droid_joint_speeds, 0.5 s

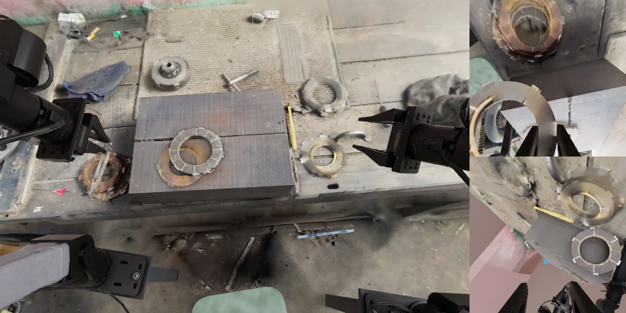R joints 6 69 43 -24 -37 100, 293 -173 152, 43 66 -62, -84 6 -53, 46. L joints 8 69 60 -74 14 -84, 211 304 157, 15 -21 -97, 99 4 15, 20. Camera 24 2 597, 40 11 -91, 14 -99 -5

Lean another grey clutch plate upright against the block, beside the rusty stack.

[0.00, 0.00, 0.00, 0.00, 0.00, 0.00, 0.50, 0.42, -0.10, -0.55, 0.52, 0.53, 0.23, 0.84]
